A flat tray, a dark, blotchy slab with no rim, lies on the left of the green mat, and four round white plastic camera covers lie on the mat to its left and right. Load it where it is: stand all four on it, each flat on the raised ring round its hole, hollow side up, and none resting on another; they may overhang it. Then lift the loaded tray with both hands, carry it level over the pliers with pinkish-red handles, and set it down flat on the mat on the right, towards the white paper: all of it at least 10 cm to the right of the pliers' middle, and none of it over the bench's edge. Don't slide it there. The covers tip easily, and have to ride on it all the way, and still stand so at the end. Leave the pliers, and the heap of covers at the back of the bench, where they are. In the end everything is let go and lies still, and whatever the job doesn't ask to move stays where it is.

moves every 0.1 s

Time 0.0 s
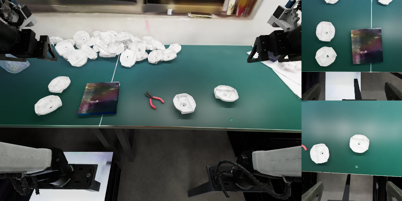C552 R591565344497588547600501504094 L412568343500588547600500500094

R497504502501497501460 L498503501500499500460
R495508504501493501460 L497507501499498500460
R491512507502488503460 L495511502499496500460
R487512509504484504478 L493512504499495500479
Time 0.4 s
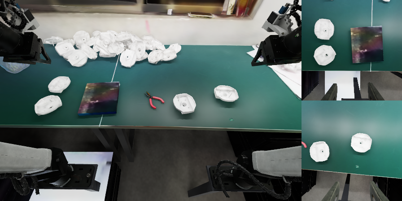C552 R590570344494589544600502509040 L412571343500590544600499501040

R483514512506480505489 L491512506500494500489
R481515514507477505500 L489512506500493500500
R479516515509475506500 L487514507500492500500
R478515516510473506500 L485516507500491501500
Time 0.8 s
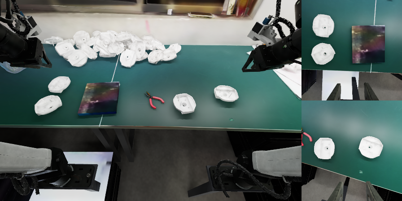C552 R585578348481588543596507529034 L411575344500591542600498505034

R477517517510472507500 L484518508499490501500
R476517518510471507500 L482520508499489501500
R476519519509471508500 L481521509499488501500
R476522519508471508500 L480523509498488501500
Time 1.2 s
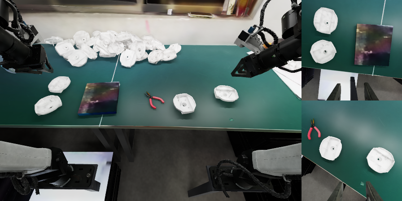C552 R580584351467585541586509550034 L408581345498592539599497513034

R476522518508470509500 L480524510498488501500
R475521516508470509500 L479525510498487501500
R474521515508470509500 L479526509498487501500
R474522514508470509500 L478526509498487501500
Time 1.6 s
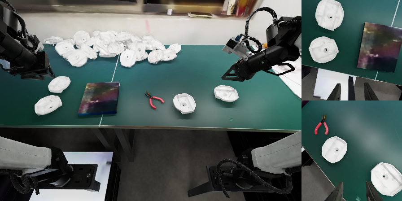C552 R574594357451581533567512573034 L404591347495594534597497524034

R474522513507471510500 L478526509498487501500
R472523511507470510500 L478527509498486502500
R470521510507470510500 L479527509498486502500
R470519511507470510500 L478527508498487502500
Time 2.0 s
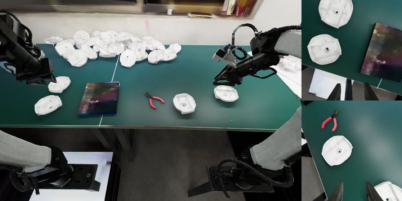C552 R568605361439577520545513588034 L400600349492595530594497535034

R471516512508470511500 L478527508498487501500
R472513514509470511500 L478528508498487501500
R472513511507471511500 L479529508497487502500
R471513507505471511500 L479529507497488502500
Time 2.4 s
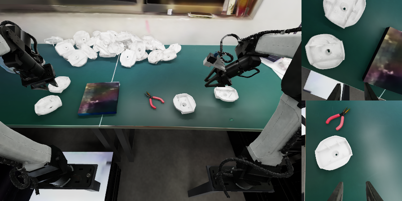C552 R562613367432573508518507598034 L395609351490596525589498545034

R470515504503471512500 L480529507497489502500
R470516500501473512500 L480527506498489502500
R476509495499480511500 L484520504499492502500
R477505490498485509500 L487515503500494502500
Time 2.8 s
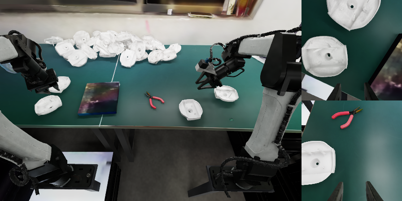C552 R556621370429570494493502600034 L392617353489597522586498551034

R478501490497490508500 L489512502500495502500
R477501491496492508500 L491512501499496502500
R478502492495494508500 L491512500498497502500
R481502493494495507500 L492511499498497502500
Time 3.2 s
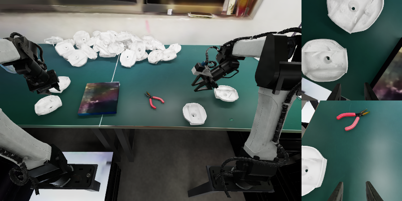C552 R552624369428569489486500599034 L391619354488597523585498553034

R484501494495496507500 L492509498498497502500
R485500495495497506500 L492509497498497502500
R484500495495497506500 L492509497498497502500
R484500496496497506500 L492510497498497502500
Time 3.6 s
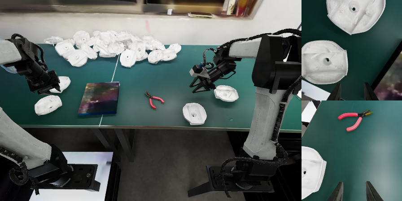C552 R550626368428568486482501598034 L391620355488597523585498553034

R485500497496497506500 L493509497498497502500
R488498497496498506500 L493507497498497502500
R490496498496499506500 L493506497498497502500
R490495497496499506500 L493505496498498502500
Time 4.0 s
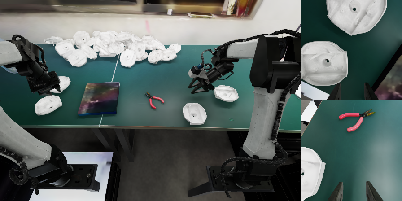C552 R548627368428568485480501598034 L391621355487596523585498553034

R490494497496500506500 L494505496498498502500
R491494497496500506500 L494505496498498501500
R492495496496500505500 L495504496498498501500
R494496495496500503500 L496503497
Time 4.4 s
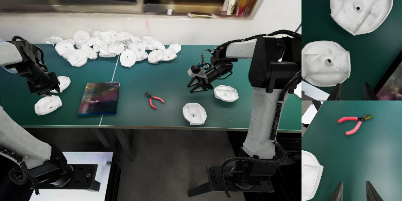C552 R547626369426565485480500598034 L390622355487597522584499554034

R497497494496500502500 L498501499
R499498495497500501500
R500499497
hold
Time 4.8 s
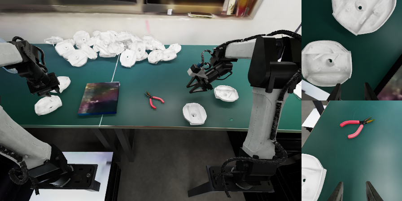C552 R546625368424563483480503598034 L389623354486597521584500555034

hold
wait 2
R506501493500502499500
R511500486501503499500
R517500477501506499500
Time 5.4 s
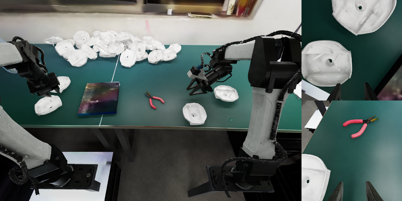C552 R546628364424562480480508598034 L389623354486597521583500555034

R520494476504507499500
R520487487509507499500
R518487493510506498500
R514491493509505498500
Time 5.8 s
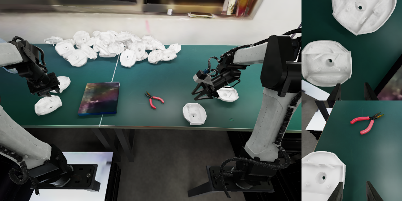C552 R551626357423562485486507599034 L389623354486597521583500555034

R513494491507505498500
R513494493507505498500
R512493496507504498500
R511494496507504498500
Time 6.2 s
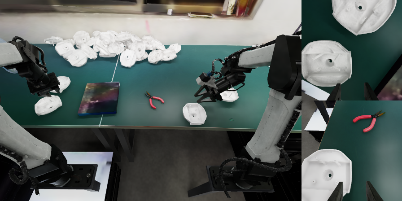C552 R553626354423562488489507599034 L389623354486597521583500555034

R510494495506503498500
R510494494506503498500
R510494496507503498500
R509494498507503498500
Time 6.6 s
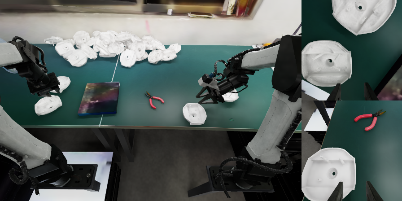C552 R555626352423562489492507599034 L389623354486597521583500555034

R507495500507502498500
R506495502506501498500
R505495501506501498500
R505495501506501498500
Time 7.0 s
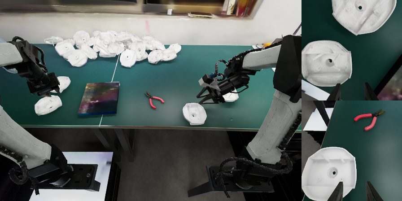C552 R555626352423563490492506600034 L389623354486597521583500555034

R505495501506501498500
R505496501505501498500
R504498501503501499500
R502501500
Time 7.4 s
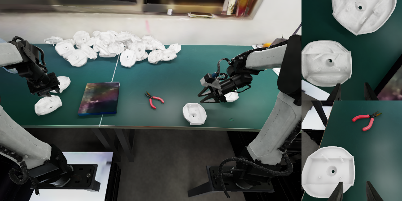C552 R556624352423563494493501600034 L389623354486597521583500555034

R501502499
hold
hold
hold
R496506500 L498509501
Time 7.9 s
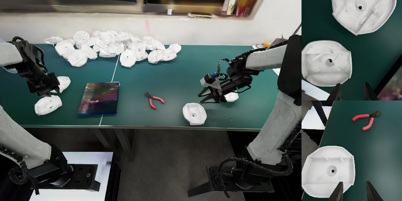C552 R556624352423564495494501600034 L389623354486597521583500555034

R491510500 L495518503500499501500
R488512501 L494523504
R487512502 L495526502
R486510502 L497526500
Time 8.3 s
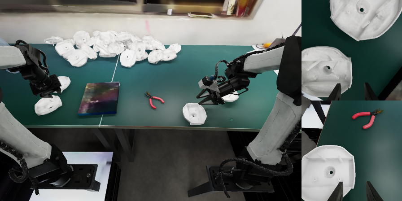C552 R554627352423564495493499600034 L387628356485597521583500556034

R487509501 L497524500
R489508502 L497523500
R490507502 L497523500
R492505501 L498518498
